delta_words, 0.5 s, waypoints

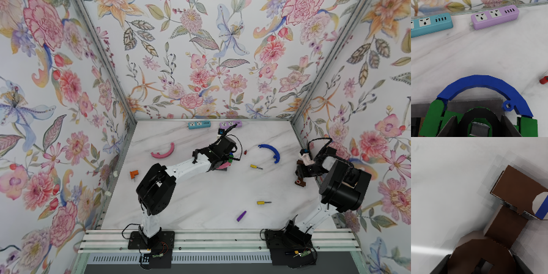R 549 874 457, -3 94 34, 99 -1 12, 54. L 78 737 527, 13 63 77, 99 -1 -16, 39. Camera 892, 0 77 63, 100 0 0

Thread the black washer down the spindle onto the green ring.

R right 0 tipaway 0 close 41 L down 4 tipaway 0 close 39
